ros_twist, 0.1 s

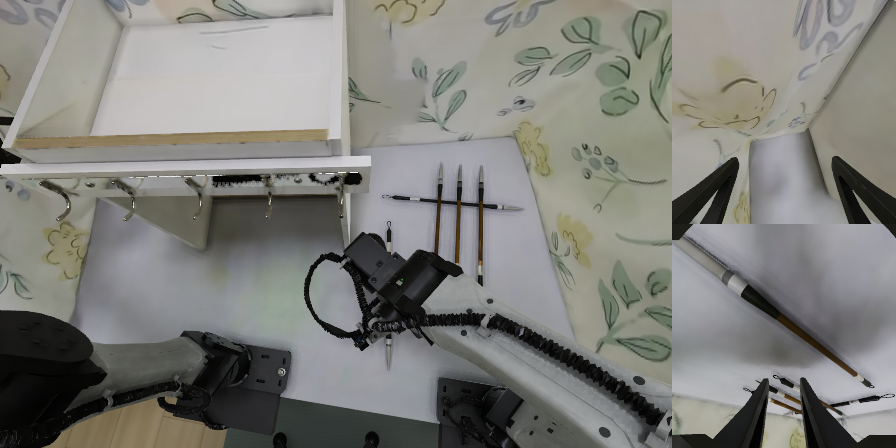R 159 -76 42, 14 -18 -97, 70 71 -3, 33. L 272 510 314, 83 0 -55, 0 -100 0, 94. Camera 89 13 614, 31 12 -94, 15 -99 -7

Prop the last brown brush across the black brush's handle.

right_twist: {linear: {x: -0.065, y: 0.070, z: 0.027}, angular: {x: -0.06, y: -0.08, z: 1.26}}
right_gripper: {position: 0.034}
left_twist: {linear: {x: 0.000, y: 0.000, z: 0.000}, angular: {x: 0.00, y: 0.00, z: 0.00}}
left_gripper: {position: 0.094}
